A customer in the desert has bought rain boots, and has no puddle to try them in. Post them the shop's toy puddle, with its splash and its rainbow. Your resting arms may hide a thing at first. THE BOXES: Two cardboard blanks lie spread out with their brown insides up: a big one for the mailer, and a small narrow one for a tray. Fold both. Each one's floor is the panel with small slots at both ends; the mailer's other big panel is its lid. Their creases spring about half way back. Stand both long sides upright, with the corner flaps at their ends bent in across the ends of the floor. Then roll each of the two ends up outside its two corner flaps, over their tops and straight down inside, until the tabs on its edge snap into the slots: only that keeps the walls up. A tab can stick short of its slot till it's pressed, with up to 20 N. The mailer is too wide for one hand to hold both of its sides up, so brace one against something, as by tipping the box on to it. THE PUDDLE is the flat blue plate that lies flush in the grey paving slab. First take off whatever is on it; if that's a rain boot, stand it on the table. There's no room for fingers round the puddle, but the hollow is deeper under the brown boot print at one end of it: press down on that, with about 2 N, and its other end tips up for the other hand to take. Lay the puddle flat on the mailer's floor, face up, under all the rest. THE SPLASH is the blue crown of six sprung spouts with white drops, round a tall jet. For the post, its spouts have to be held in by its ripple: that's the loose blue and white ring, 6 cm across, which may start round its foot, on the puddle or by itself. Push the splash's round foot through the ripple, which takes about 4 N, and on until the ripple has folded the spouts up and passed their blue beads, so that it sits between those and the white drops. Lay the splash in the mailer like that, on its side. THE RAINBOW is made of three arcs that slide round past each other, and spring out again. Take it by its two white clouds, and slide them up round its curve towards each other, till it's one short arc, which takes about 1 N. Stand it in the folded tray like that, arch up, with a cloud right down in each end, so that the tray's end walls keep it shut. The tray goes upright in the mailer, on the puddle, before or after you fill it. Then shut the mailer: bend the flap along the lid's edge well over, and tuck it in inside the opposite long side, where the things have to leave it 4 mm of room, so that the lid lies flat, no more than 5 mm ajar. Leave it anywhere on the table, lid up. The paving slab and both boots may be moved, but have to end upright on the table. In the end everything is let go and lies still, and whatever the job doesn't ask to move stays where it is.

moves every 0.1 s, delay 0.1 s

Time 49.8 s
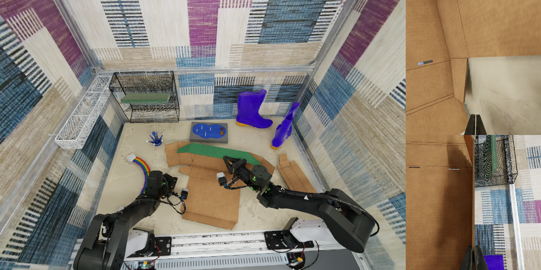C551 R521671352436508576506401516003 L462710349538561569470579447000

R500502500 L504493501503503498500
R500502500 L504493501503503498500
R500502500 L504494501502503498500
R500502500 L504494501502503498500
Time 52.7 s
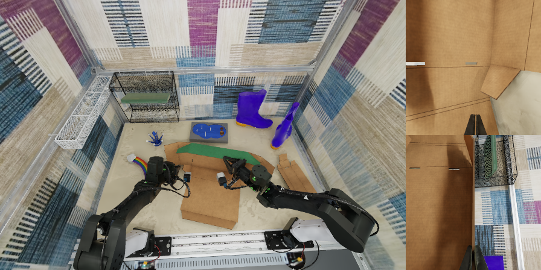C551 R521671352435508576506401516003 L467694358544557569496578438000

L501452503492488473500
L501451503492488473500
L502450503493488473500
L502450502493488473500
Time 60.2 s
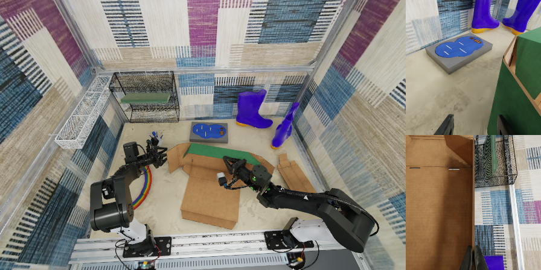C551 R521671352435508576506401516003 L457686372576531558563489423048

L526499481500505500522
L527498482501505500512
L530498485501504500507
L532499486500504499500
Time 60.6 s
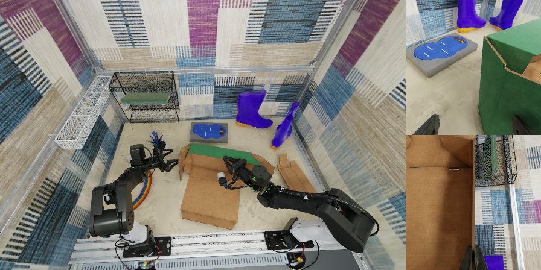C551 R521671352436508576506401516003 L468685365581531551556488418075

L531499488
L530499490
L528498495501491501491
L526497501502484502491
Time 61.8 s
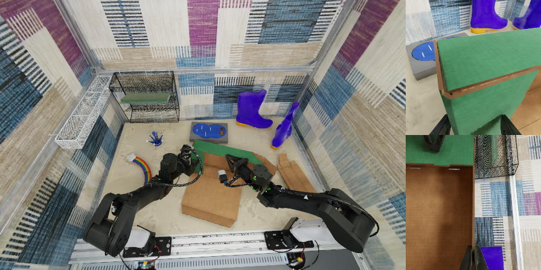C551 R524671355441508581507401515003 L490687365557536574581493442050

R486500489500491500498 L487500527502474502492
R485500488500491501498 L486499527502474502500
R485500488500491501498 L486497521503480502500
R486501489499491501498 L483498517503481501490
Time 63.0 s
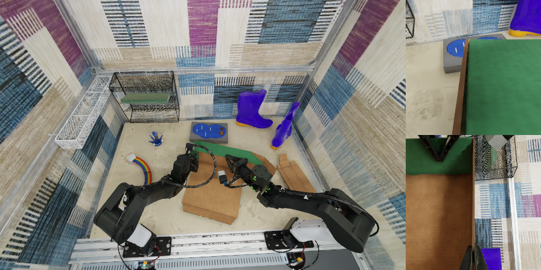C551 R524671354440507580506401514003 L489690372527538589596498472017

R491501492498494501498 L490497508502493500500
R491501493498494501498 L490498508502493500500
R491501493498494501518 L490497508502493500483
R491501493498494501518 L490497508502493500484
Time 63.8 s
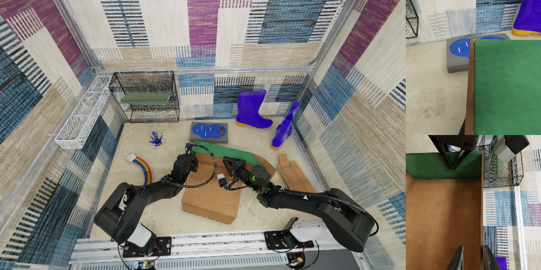C551 R521674352435512575502402517020 L488690372524538589597500474009

R501491502502502503500 L493497507502495498492
R501491502502502503500 L493497507502495498492
R501491502502502503500 L493496507502495498492
R501491502502502503500 L493497507502495498492
R501491502502502503500 L493496507502494498492
R501492502502502503500 L493497507502495498492
R502491502502502503500 L493496507502495498492
R502492502502502503500 L493497507502495498492
R502492503502502503500 L493497507502495498492
R502492503502502503500 L493496507502495498492
R502491503502502503500 L493496507502495498492
R502491503502502503500 L493496507502495498492
R502491503502502503500 L493497507502495498492
R509484490502503503510 L493496507502495498492
R516477477502503503510 L494496507502495498492
R529475462499505504500 L493497507502495498492
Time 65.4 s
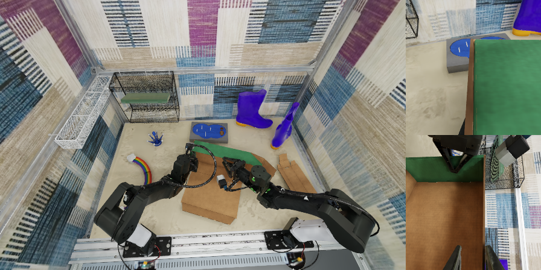C551 R521675348433514573501402519027 L488690372524538589597500474009

R540472459498509506500 L493496507502495498492
R544475474488518508500 L493497506502495498492
R546483491477526507500 L493497506502495498492
R546494506467531505496 L493496506502495498492
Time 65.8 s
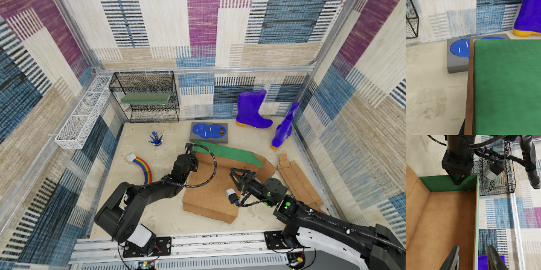C551 R528668332430516570504403526029 L488690373524538589597500474009

R548497511464534505500 L493496506502495498492
R548501510465535507495 L494496505502495498492
R548506509465535507500 L494496505502495498492
R547503508466535508495 L493497505502495499492
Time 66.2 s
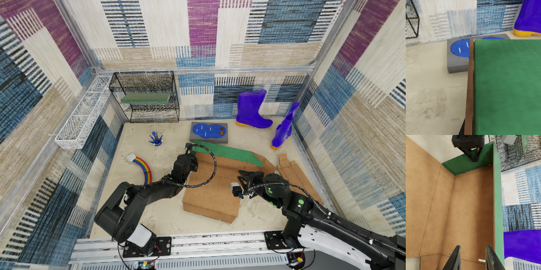C551 R537669331446545572512420559025 L488690373524538589597499475009

R545497507468534508500 L494496506502495499492
R541492503469532509493 L494496505502496499492
R538491501470530510495 L494496505502496499492
R536490499470529510492 L496487502494495501492
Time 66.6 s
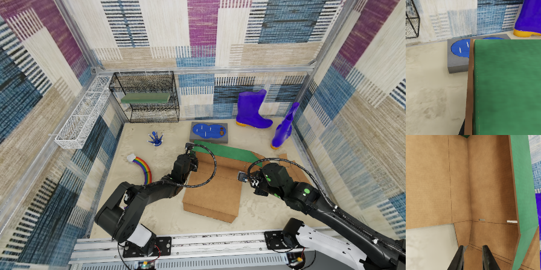C551 R549672334468574559537453580016 L488690373524538590597499475009

R534491498470528509494 L498478499486494503492
R531491497470526509494 L497478494479493505492
R530492496470525508500 L496483487476493505492
R525494492471524508500 L495502480473493506492
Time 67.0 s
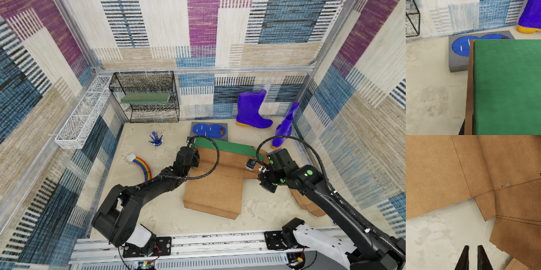C551 R560674334476592532561488578006 L489682374520551584598499478009

R520496488471523507500 L493520475470493508492
R510503479471523506494 L492523474469493509492
R504508473471523506494 L492522474469493508492
R499511469471523505500 L491517474469493507492
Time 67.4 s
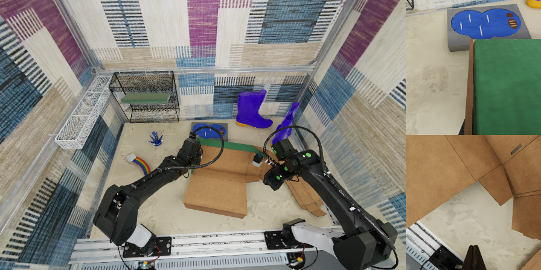C551 R564678329474596502576520562000 L489685369512573567599500483009

R497514467470524504500 L491513473470494506492
R499510479480518502500 L489515472470494505492
R502504493491512500500 L487518471469494505492
R504497505501507499500 L487521468468494505492
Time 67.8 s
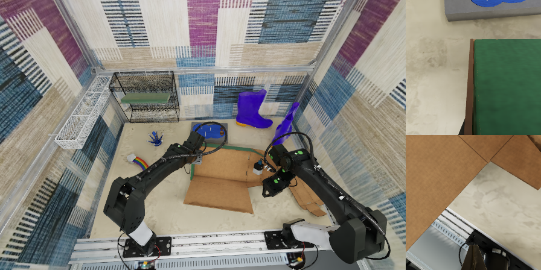C551 R562683320469593479583537541000 L489686364507587548599500486009

R506497509504505498500 L486522468468494505492
R507498510505503497500 L487522466469494504492
R507498511506503497500 L488521464469495504492
R507499511506502497500 L488522462469495504492
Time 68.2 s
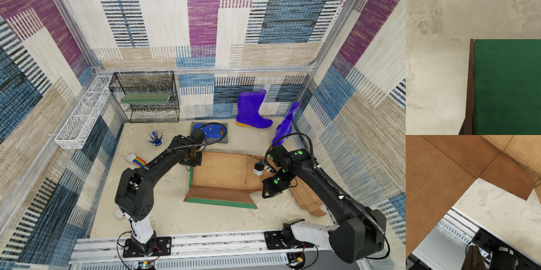C551 R562682319467592477584540536000 L487692356502598518600500491009

R507499511507502497500 L488523461468495503492
R507499511507502497500 L488524459468495503492
R508499511507502497500 L488523458468495503492
R508499511507501497500 L489516446473494502492
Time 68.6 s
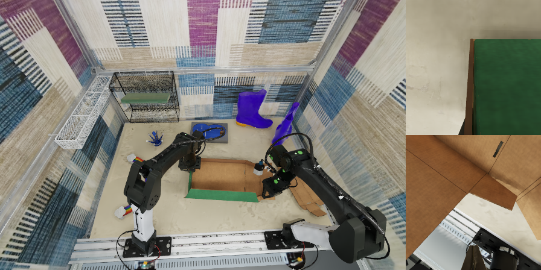C551 R562682319467591477585540536000 L485700348500600490600499495009

R508499511507501497500 L490509435478494501492
R504505499495507498500 L487505424484493501492
R500512487484514500500 L487498421490493501492
R499516480478517501500 L491502447496495500492
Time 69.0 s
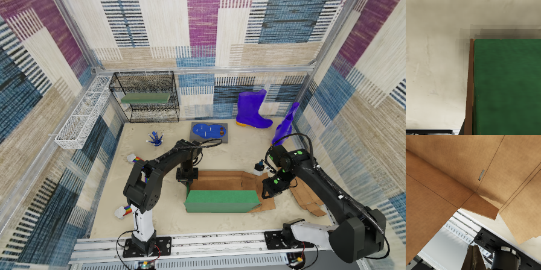C551 R561684317465589471585543529000 L482704328499596472600501501009

R498515479477518501500 L494513474499496499492
R498510487484515501500 L497515492499497499492
R498507493489512501500 L496511495
R501504501496507500500 L495505496
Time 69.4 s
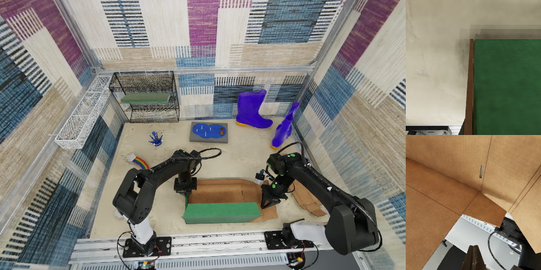C551 R561690310458580456587549506000 L482706322502596473600499503009

R503502505500504499500 L495504495
R505501507503502498500 L495504495498499502492
R506502507504501497500 L495504495
R507502507504501497500 L495504496
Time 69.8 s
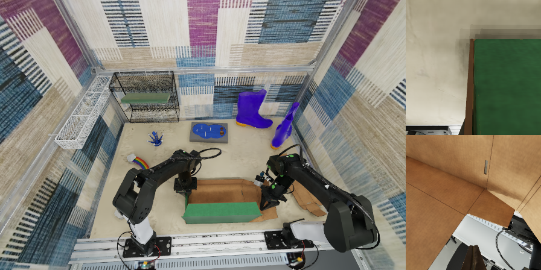C551 R560690309455576454586551499000 L482706322502596473600499503009

R507502507504501497500 L495505496
R507502507504500497500 L495504496
R507502506504500496500 L495504496
R507502507505500496500 L496504496
R507502507505500496500 L496504496
R507502507505500497500 L495504496
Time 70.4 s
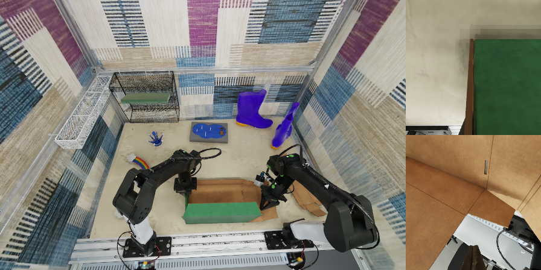C551 R560690309455576454586550498000 L482706322502596473600499503009

R507502507505500497500 L495504496
R507502507505500497500 L496504496
R507502507505500497500 L496504496498499502514
R507502507505500497500 L495504496498499502508
R507502507505500497500 L495504495498499502506
R507502507505499497500 L493504493497499503500
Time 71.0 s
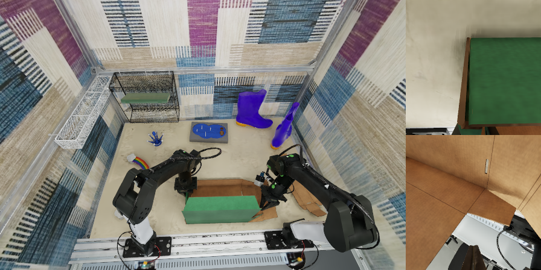C551 R560690309455576454586550498000 L483706323504597475600497503017

R507502507505499497500 L492504492496499504500
R507502506505499497500 L491503491496499504500
R507502506505499497500 L491503491496499504500
R506502506505499497500 L492506492496499504500
R506502506505499497500 L493509493496499504500
R506502506505499497500 L494510493496500504500
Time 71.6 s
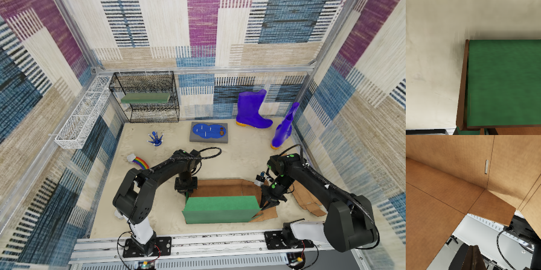C551 R560690309454576454586550498000 L483706324504597475600497503017

R506502506505499497500 L494512493496500504500
R506502506505499497500 L494513493496500504500
R506502506505499497500 L493513493496499504500
R505501505505499498500 L492511492495499504500
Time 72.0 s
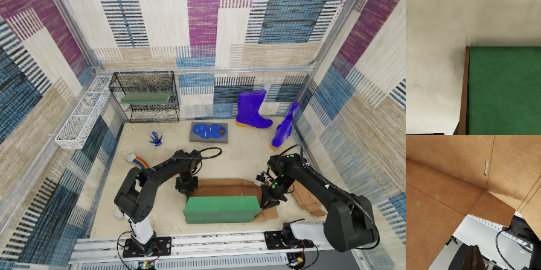C551 R560690310455577454587549498000 L484708325505597475600496503017

R503500505504499499500 L491509491495499504500
R502500504503499499500 L490507490495500505483
R501500504 L490506489495500505483
R501500504 L490506489495500505492
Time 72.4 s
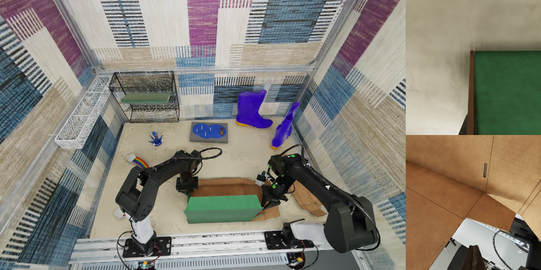C551 R561691310456578455588548499000 L484709325505597475600496504008

R501500504 L490506490495500505492
R500500504 L490506490495500505492
R500500504 L490506490495500505492
R500500504 L490506490495500505492
R501500504 L490506490495500505492
R501499504 L490506490496500505492
R500499503 L491505490496500504492
R500499503 L491505489495500504492
R500499503 L491505490495500504492
R500499503 L491505489495500504492
R500499503 L492505489495500504492
R500499503 L492505489495500504492
R500499503 L491505489495500504492
R500499503 L491505489496500504492
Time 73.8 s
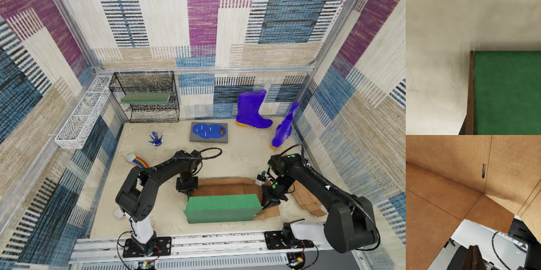C551 R561691310457579456588548499000 L484709325505597475600496504009

R500499502 L491505489495500504492
L492505489495500504492
L492505489495500504492
L491505489495500504492
R504502487501500499500 L496502495498500502492
R508504474501501498500 L500498500500500500492
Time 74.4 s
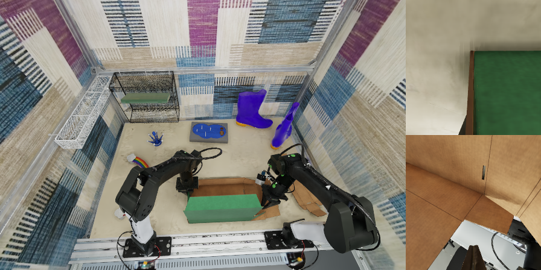C551 R561691311457579457588548500000 L484709325505597475600496504009

R509514468500502497500
R509524469498502497500
R507536481495502497500
R505543493496502498500
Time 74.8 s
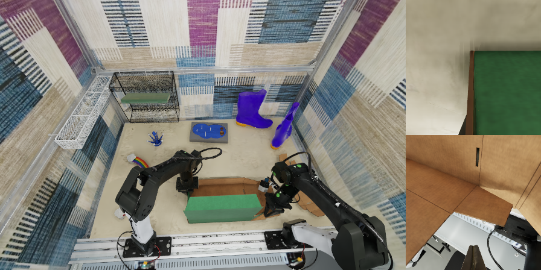C551 R564695302458581459588547501000 L484709325505597475600496504009

R499534515498502498500
R495522532
R494511531
R487504533503501500500
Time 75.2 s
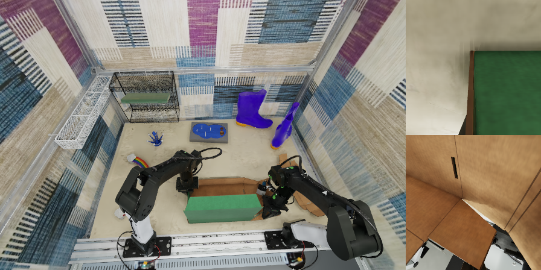C551 R564703307459580456589545499000 L484709325505597475600496504009

R481501531
R487486525
R496473518
R501475507498503501500 L502499500
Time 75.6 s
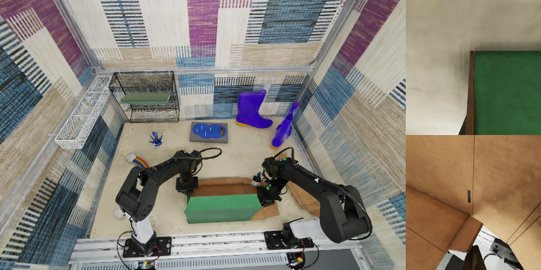C551 R560700317459583461589545503000 L484709325504597475600497504009

R505477503497503500500 L502498500
R507478503496502500500 L502499500
R506483518500503500500 L501499501
R505490529503503500500 L501499501
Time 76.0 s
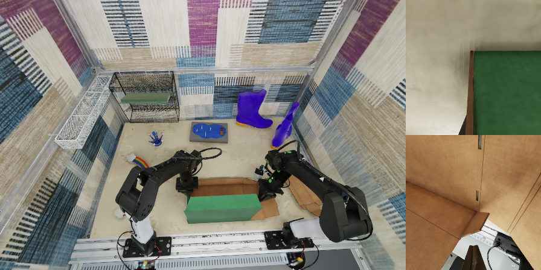C551 R561692322457583465589546501000 L484709325504597475600497504008

R504500521 L501499501
R503503523501503499500 L502499500
R503503530504503499500 L502499500
R503502540507505500500 L502499500
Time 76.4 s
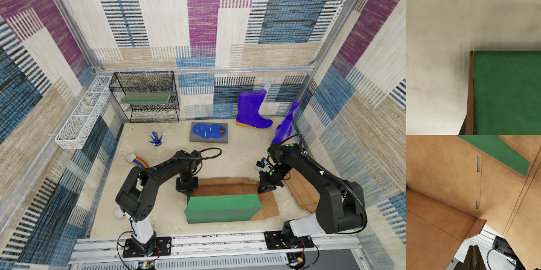C551 R562691330456584469589546499000 L484709325504597475600497504008

R503502545509505500500 L502499501
R504503545509506500500 L501499501
R503503546509506500500 L502499501
R503506545508506500500 L502499501
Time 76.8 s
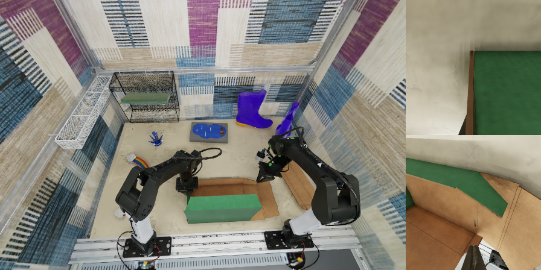C551 R563689344454587480589547500000 L484709325504597475600497504008

R503509545508506500500 L502499501
R503524529505505500500 L502499501
R503537515503504500500 L502499501
R502536504 L502499501
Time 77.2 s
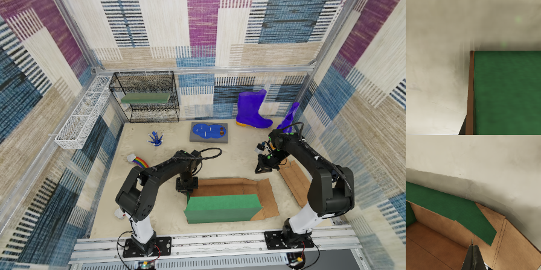C551 R564692354454588488588547501000 L484709325504597475600497504008

R498530493 L502499501
R495522487 L502499501
R489516476 L502499501
R484509468 L502499501
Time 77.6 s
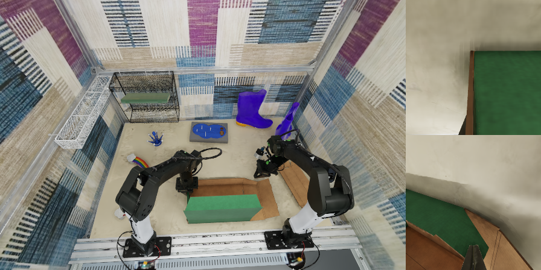C551 R564701349454588487589546499000 L484709325504597475600497504008

R486490473 L502499501
R491478479 L502499501
R500469485
R505465485496502500500
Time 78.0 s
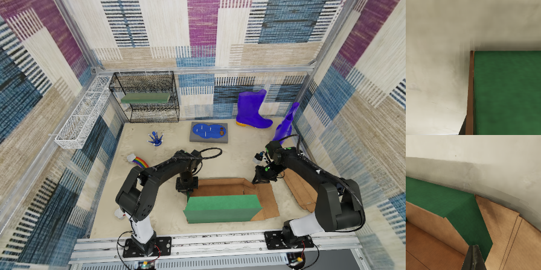C551 R561697343454588491588547501000 L484709325504597475600497503008

R519475483496501501500
R531488479495501502500
R529499477495500502500
R529502476495497504500
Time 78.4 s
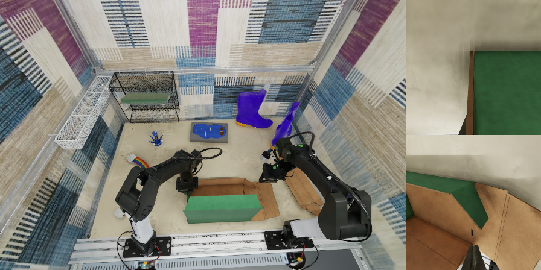C551 R568688341453588493588547497000 L484709325504597475600497503008

R530503476496495505500
R526503480497496505500
R526502480496495506500
R527502479496494506500
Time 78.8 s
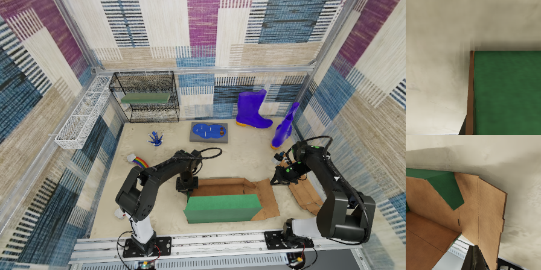C551 R579688337452587493588548496000 L484709325504597475600497504008

R526502482496495506500
R521511483496495505500
R516518485497494505500
R509517487497495504500
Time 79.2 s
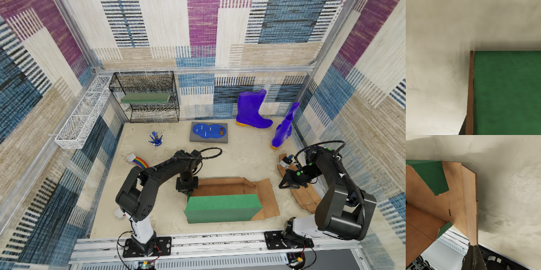C551 R589690334448585491586552497000 L484709325504597475600496504008

R502523489497496503500
R497524493498496502500
R495526495498497502500
R496521497498498502500
